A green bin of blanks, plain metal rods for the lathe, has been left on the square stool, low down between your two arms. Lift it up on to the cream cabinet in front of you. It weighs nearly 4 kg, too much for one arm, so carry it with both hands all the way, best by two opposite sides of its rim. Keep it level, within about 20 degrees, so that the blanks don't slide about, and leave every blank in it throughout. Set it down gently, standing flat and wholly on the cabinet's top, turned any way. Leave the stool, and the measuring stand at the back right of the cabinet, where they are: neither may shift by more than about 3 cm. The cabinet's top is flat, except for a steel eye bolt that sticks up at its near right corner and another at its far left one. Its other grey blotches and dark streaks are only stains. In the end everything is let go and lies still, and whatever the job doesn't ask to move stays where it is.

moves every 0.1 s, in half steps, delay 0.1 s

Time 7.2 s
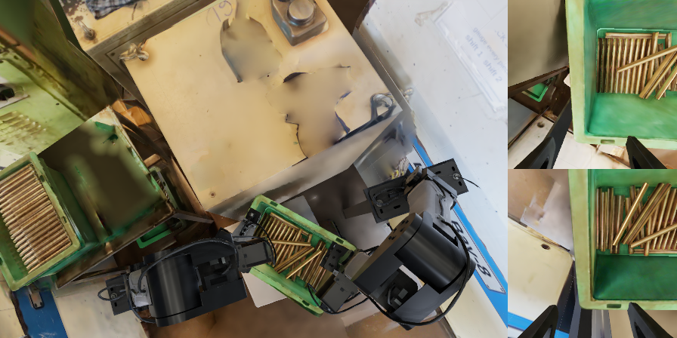C579 R539752228501600498413502550068 L471752240504599516587504451069

L492500497
hold
hold
hold
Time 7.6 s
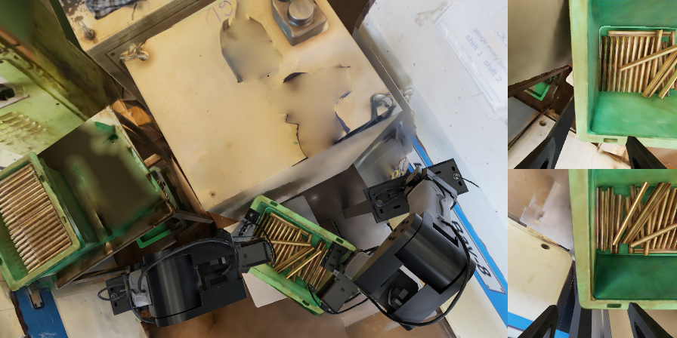C579 R539753228500600498413502550068 L470752240502599515587506451069

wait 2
R499514502 L502514501
R499530504 L501528503
R496542501 L501542503
R487542489495502503500 L513544506500502494500
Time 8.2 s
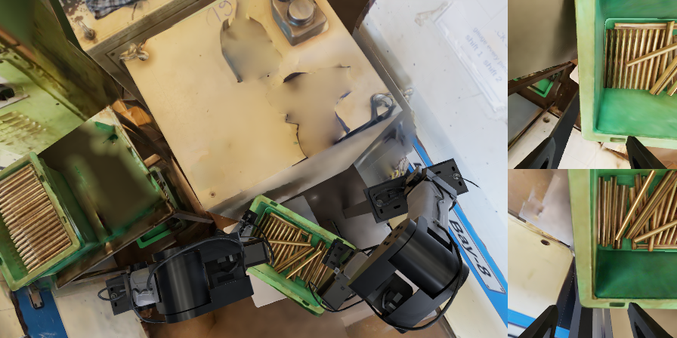C579 R542756231504600501413502550068 L467755239498599514586509450069

R476540477489502507500 L528542511502500488500
R470540469487502508500 L539540515504500482500
R473538468487500508500 L545538517504500480500
R477532469489500509500 L541534516504500482500
